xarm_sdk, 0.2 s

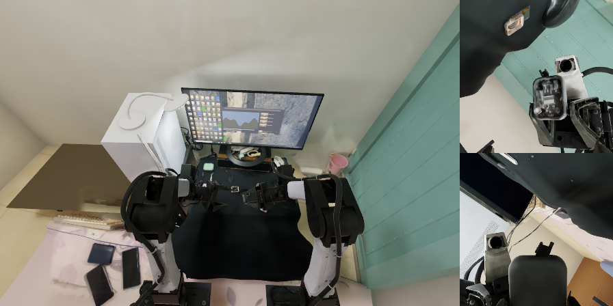R 352 -25 156, 11 86 -51, -81 -22 -54, 37. L 347 54 168, 14 -89 -44, 71 -22 67, 60. Camera -41 24 930, 63 3 -78, 3 -100 -1
right.set_servo_cartesian([352.3, -24.8, 156.4, -133.2, 42.4, -39.5])
right.set_gripper_position(347)
left.set_servo_cartesian([347.5, 54.0, 167.8, 123.2, 36.9, 30.3])
left.set_gripper_position(554)

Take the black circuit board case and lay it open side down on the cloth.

right.set_servo_cartesian([366.7, -31.1, 156.1, -140.6, 27.5, -42.2])
right.set_gripper_position(282)
left.set_servo_cartesian([342.6, 78.3, 162.9, 132.2, 24.0, 33.0])
left.set_gripper_position(553)
